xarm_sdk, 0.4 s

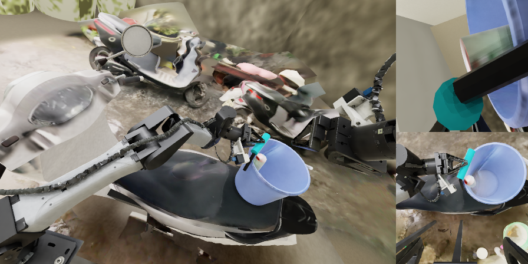R 281 -278 1314, 48 1 -88, -2 -100 -2, 93. L 470 -285 1116, 3 -100 7, 29 -5 -96, 27. Camera 9 5 1504, 70 -8 -70, 20 -93 32
right.set_servo_cartesian([281.0, -277.9, 1314.2, -178.8, -28.8, -1.6])
right.set_gripper_position(850)
left.set_servo_cartesian([469.5, -285.3, 1116.5, -86.1, 16.6, -177.2])
left.set_gripper_position(246)

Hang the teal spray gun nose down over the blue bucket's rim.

right.set_servo_cartesian([281.0, -277.8, 1314.3, -178.8, -28.8, -1.6])
left.set_servo_cartesian([470.0, -285.6, 1114.4, -86.1, 16.7, -177.2])
left.set_gripper_position(0)
